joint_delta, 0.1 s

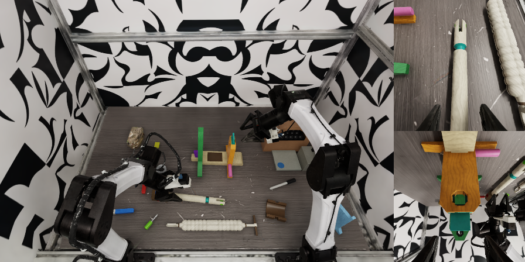R joints 9 119 115 -75 -44 105, 411 -121 204, 2 71 -71, -100 3 1, 55. L joints -14 90 46 -34 41 77, 233 128 61, -5 -67 -74, -100 9 -1, 47. Camera -126 59 882, 63 0 -78, 0 -100 0

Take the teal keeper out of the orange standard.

R507496487516502509499 L500502500500498500501
